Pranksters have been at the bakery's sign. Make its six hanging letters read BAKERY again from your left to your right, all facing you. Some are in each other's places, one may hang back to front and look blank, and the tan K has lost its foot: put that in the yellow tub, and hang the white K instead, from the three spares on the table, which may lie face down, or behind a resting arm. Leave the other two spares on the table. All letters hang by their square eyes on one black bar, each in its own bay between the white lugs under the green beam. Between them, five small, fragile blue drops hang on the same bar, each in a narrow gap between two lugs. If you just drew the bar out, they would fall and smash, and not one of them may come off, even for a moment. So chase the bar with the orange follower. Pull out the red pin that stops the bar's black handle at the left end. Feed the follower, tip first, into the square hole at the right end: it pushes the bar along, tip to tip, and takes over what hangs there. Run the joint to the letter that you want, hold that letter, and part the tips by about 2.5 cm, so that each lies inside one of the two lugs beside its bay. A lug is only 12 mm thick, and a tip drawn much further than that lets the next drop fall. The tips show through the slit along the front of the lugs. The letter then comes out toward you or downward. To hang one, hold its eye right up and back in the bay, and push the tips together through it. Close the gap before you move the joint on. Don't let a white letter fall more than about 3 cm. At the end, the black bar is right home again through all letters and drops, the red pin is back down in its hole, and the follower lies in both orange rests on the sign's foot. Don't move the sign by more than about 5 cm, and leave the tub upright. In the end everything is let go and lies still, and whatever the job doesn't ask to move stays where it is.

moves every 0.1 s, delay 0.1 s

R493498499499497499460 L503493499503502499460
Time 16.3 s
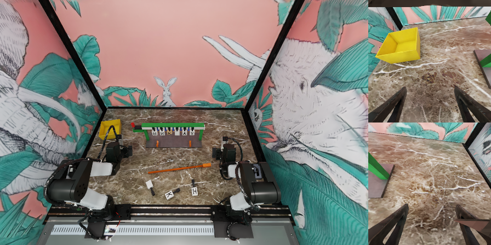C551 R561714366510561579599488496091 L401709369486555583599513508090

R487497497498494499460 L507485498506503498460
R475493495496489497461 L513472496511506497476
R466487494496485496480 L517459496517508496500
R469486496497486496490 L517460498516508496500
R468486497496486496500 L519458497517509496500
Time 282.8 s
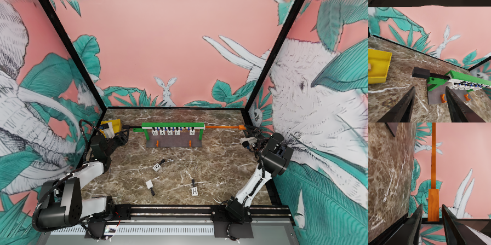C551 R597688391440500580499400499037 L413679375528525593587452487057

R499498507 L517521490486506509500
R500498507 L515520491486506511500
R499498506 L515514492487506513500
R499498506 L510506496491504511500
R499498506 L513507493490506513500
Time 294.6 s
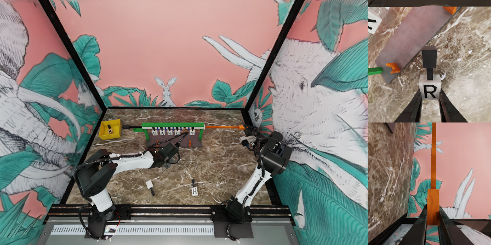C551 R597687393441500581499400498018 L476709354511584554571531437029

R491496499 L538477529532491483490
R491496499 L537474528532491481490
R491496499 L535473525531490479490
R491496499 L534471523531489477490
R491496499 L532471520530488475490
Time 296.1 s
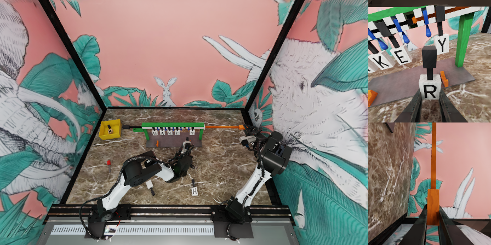C551 R597687393441500581499400498018 L500708371510518598597520486029

R491496499 L504483515506496491490
R491496499 L505484515505496491490
R491496499 L504484514505496492490
R491496499 L504484514505496492490
R491496499 L504486511505497493490
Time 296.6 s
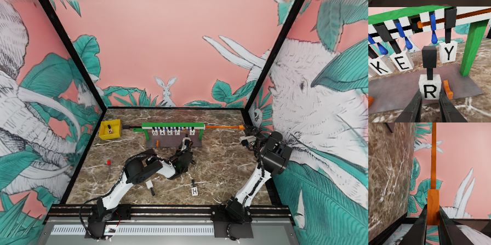C551 R597687393441500581499400498018 L500707375508516598598517490029

R491496499 L503487511504497493490
R491496499 L503486511504497493490
R491496499 L504485510504497493490
R491496499 L504486508504498493490
R491496499 L503488505504498494490
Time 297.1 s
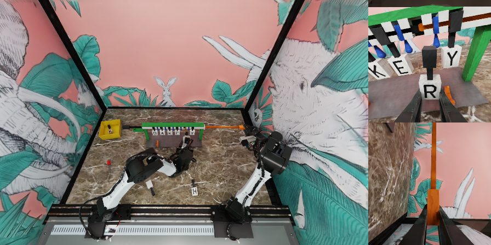C551 R597687393441500581499400498018 L500706378506514599598516492029

R491496499 L503489504503499495490
R491496499 L503489504503499494490
R491496499 L503488504504499494490
R491496499 L503488504504499494490
R491496499 L504488504504499494490
R491496499 L504487504504499494490
R491496499 L504486504504499494490
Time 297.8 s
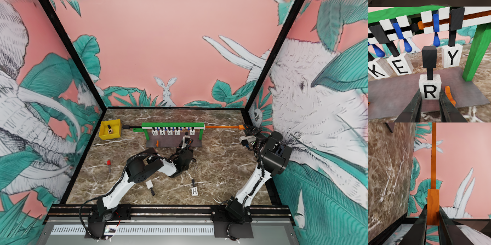C551 R597687394442500581499400499018 L500707378506514599598516492029

R492496499 L504486504504499494490
R492496499500497500500 L504486504504499494490
R492496498500497500500 L504486504504499494490
R492496498500497500500 L504486504504499494490
R491496498500497500500 L503487503503499494490
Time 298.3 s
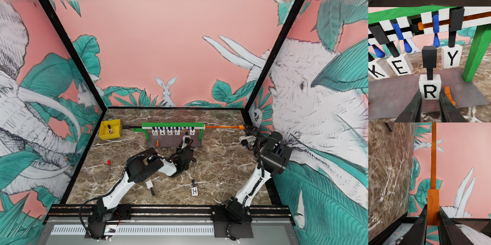C551 R597687394442500582499400499018 L501706379506513599599514492029

R492496498500497500500 L501491502502499496490
R492496498500497500500 L500495501
R492496498500497500500 L500496501
R492496499500497500500 L500496501
R491496499500497500500 L500496501
R492496498500497500500 L500496501
R492496498500497500500 L500496501
R492496498500497500500 L501496500
R492496498500497500500 L501497500
R492496498500497500500 L501497500
R492496498500497500500 L501498500
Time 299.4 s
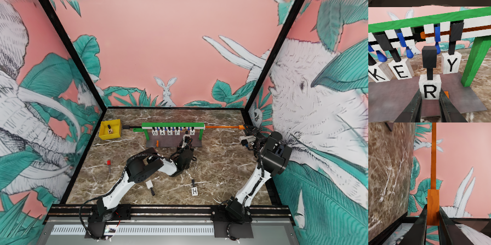C551 R597687394443500582499400499018 L501704379505512599599512493029

R493497499501497499500 L500498500
R494496498501497499500 L500498500
R494497498501497499500
R494497499500497500500
R495497500500497500500
R495497500500497500500
R495497500500497500500
R495497500500497500500
R495497499500497500500
R495497499500497500500
R495497500500497500500
R495497500500497500500
R495497500501497500500
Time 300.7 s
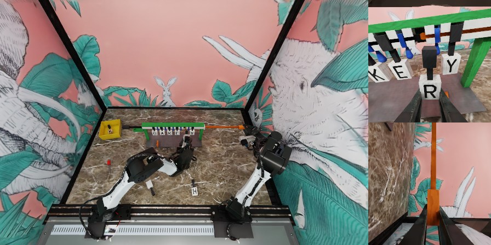C551 R597687394443500582499400499018 L501704379505511599599511493029

R492497500501497500500
R489496500501497500500
R488496500500497500500
R487495499500496500500
R486495499501496500500
R487495499501496500500
R489495498501496500500
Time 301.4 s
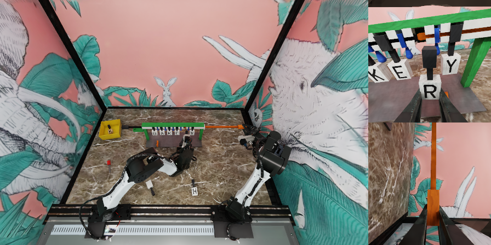C551 R596687394444500583499400499018 L501704379505511599599511493029

R489495498501495500500
R489495498501495500500
R489495498501495500500
R489495498501495500500
R489495498501495500500
R489495498501495500500
R486496498501495500500
R483496498501495500500
R484496498501495500500
R484496498501494500500
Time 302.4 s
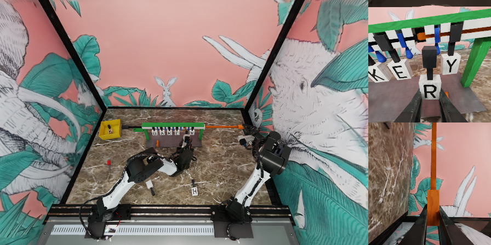C551 R596687394446500584499400499018 L501704379505511599599511493029

R484496498500493500500
R484496498500493500500
R484496498500493500500
R484496498501493500500
R484496498501493500500
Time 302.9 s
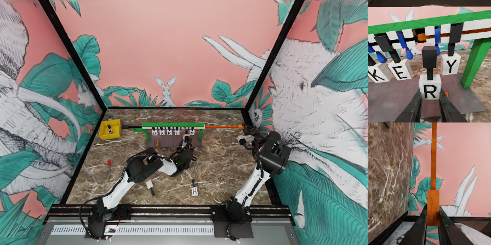C551 R596687394446500584499400499018 L501704379505511599599511493029

R484496498501493500500
R488496498501495500500
R497497499501498500500
R501497499501500500500
R500497499
R500497499
R500497499
R499497498
R499497499
R500497499
R500497499
R500497499
R500497499
R500497499
R500497499
R500497499
R500497499
R500497499
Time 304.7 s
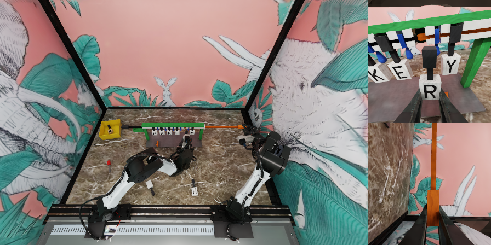C551 R596687394446500584499400499018 L501704379506511599599511493029

R500497499
R500497499
R501497499
R501498499
R501498499
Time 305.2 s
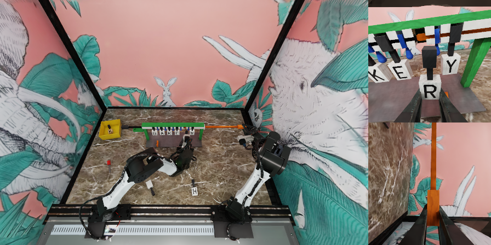C551 R596687394446500584499400499018 L501704379506511599599511493029

hold
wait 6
R498499500
R496499500
R495499500
R495499500
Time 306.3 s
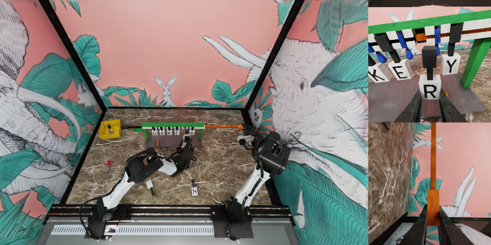C551 R595687394445500584499400499018 L501704379506511599599511493029

R495498501
R495498502
R496498502
R496498502
R496498502
R496498502
R496498502
R496498502
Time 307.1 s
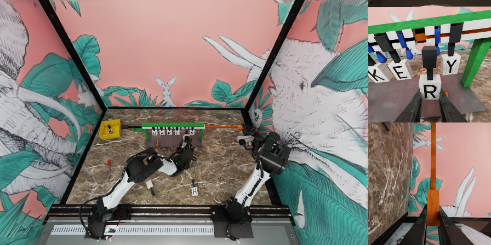C551 R594687394445500584499400499018 L501704379506511599599511493029

R499499501
hold
R503499501
R503499501
R503499501
R503499501
R503499501
R503499501
R503499501
R503499500
R502499500
hold
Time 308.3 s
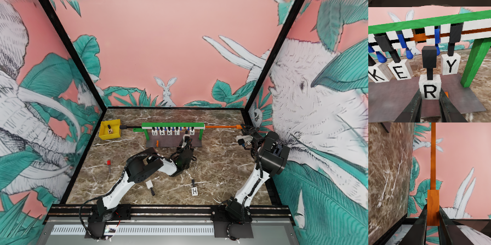C551 R593687394444499583499400499018 L501704379506511599599511493029

hold
R502501500
R502501500
R502501500
R502501500
R507501500
R511502500
R511501500
R512501501
R515501501
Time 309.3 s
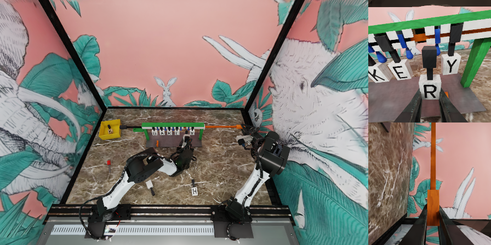C551 R594686394444499583498400498018 L501704379506511599599511493029

R517502502
R517503502
R519503502
R521503502
R521503502
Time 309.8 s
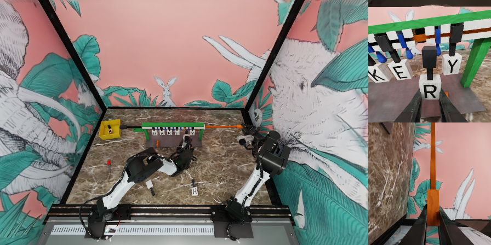C551 R594686394442500581498400499018 L501704379506511599599511493029

R521503502500504500500
R520503502500504501500
R520503502500505501500
R520503503500505500500
R519503503500505500500
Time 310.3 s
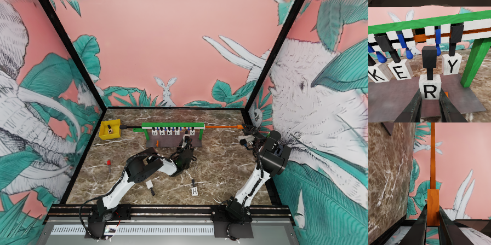C551 R594686394441500581498400499018 L501704379506511599599511493029

R519503503500505501500
R519503503500505500500
R519503503500505500500
R518503503500505500500
R517503504500504500500
R517503504500504500500
R516503504500504501500
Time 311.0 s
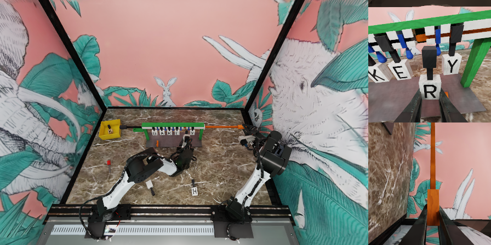C551 R595686393441500581498400499018 L501704379506511599599511493029

R516503504500504501500
R516503504500504501500
R516503504500504501500
R516503504500504501500
R516503504500504501500
R515503503500504500500
R511503502500504501500
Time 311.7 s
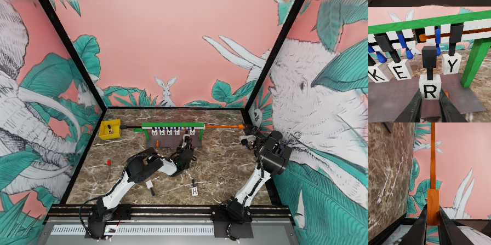C551 R598686394442499582498400498018 L501704379506511599599511493029

R505503502499503501500
R502504503
R502504503
R502504503
R502504503
R503504503
R504504503
R504504503
R504504503
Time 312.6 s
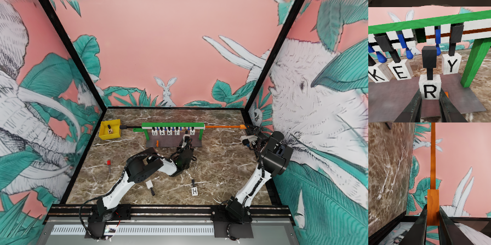C551 R599686394443499582498400498018 L501704379506511599599511493029

R503504502
R503504502
R502504502
R501504502
R501504502
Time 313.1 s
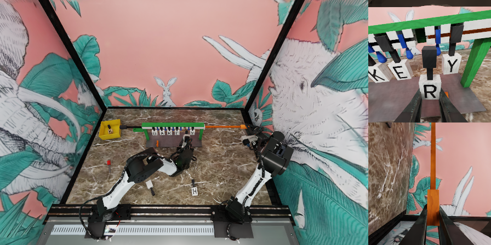C551 R600686394443499582498400498018 L501704379506511599599511493029

R501504502
R501504502
R501504502
R501504502
R500503502
R500503501
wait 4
L495498495502500500490
L490497491503501501490
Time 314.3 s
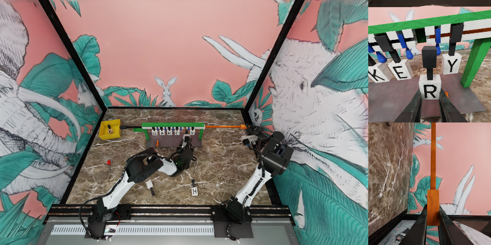C551 R600687394444500583499400499018 L501704379506511599599511493029

L491497482502502502490
L496494478502504502490
L501491479502504501490
L504491482501504500490
L504495485501503501490
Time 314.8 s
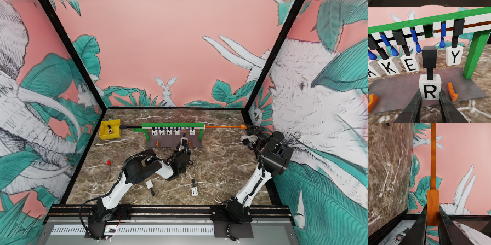C551 R600687394445500583499400499018 L498704373508511599598515490029

L502497487500503501490
L501498487
L502498487500502501490
L503497488500502501490
L502498488500502501490
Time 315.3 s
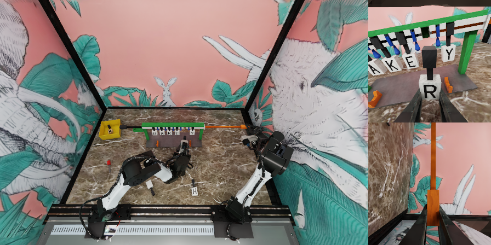C551 R600687394445500583499400499018 L498704369511512599598516487029

L501499489
L501499491
L501498494
L500498496
L499498497
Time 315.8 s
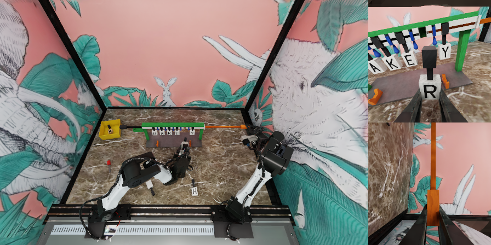C551 R600687394445500583499400499018 L498704367513512598598517485029

L499498497
L499498497
L500498497
L500498497
L500498497
L500497497
L500498497
L499498497
L499498498
L499498498
L499498498
L499498498
L500498498
L499498498
L499498498
L500498498
L500498498
L499498498
L500498498
L500498498
L500498498
L500497506501499499490
L500497513502497498490
L501496522502496497490
L502497526503495496490
L499504526502495498490
L498513518500496501490
L499516513499497502490
